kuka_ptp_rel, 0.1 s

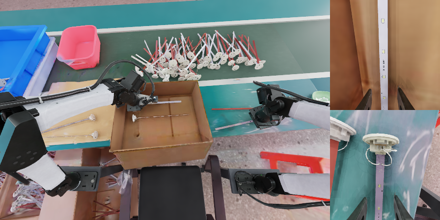R joints -1 97 49 -38 21 72, 281 -462 22, 7 -35 -93, -96 -28 3, 35. L joints -36 119 82 -37 -3 51, 367 145 31, 26 -12 -96, -97 -7 -25, 35. Camera 96 1 613, 37 1 -93, 1 -100 -1

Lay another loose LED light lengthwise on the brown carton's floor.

R: PTP_REL {A1 -0.18, A2 0.10, A3 0.04, A4 0.14, A5 -0.08, A6 -0.31}
R: GRIP(36.5)
L: PTP_REL {A1 -0.67, A2 -0.99, A3 0.78, A4 -3.07, A5 0.82, A6 -0.88}
L: GRIP(36.2)
